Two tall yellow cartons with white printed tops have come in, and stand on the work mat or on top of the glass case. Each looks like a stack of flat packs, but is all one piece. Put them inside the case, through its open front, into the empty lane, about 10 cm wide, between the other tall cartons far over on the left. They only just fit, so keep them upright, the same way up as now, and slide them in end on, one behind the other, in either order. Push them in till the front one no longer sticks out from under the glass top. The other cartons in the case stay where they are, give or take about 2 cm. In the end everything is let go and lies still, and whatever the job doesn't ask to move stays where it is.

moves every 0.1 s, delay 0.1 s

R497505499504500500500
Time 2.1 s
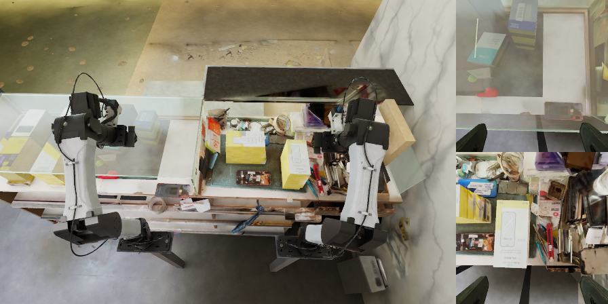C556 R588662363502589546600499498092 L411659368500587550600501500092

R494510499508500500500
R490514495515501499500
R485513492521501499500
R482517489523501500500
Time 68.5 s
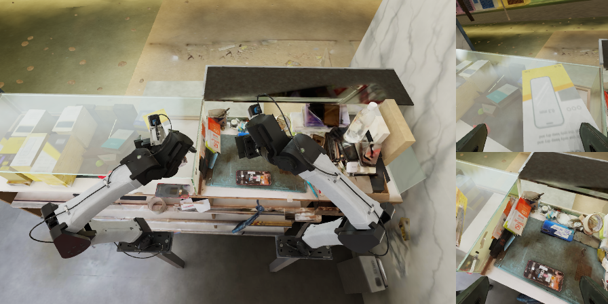C556 R521648362475564573595499532091 L443652368456528585590516541092

L527493494515493490500
L520491498514495490500
L515490502514496489500
L509488503511498492500
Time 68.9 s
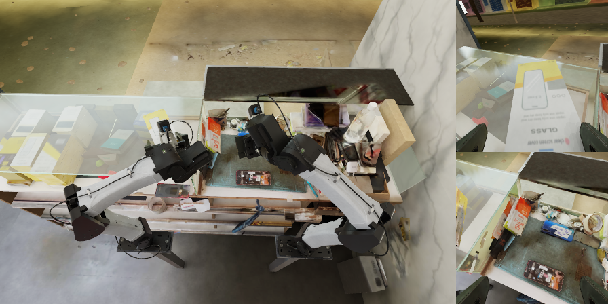C556 R521648362475564573595499532091 L448653366452525584588508547092

L508489503508499496500
L508491502506500500500
L508491502505500501500
L508492502505501502500
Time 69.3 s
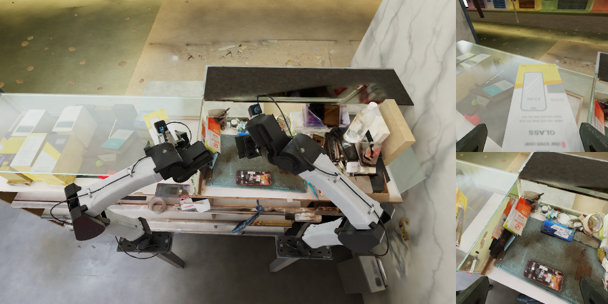C556 R521648362476564573595499532091 L447652366452524584587502549092

L509492503505501502500
L508493502504501503500
L507493501503501504500
L507493501503501503500
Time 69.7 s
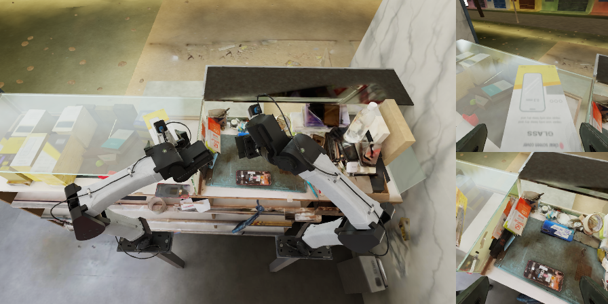C556 R521648362475564573595499532091 L448652366452524585587501549092

L507493502503501503500
L508493502504501503500
L507493502503501503500
L507493502503501503500
L507493501503501503500
L507493502503501503500
L507493502503501503500
L507493501503501503500
L507493502503501503500
L507493502504501503500
L507493502503501503500
L507493501503501504500
L507493501503501504500
L507493502503501503500
L508493502504501503500
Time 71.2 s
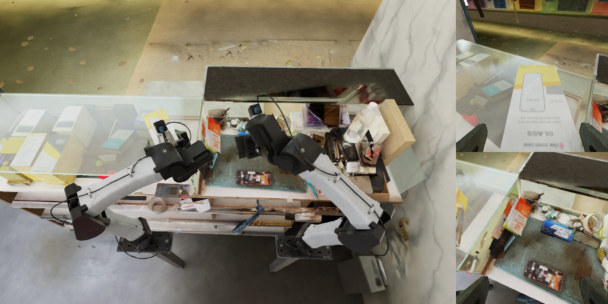C556 R521648362475564573595499532091 L448652366452524585587501549092

L507493501503501504500
L507495502503501503500
L507496504503502503500
L507498504502502503500
L503500503500502506500
L502501502499502507500
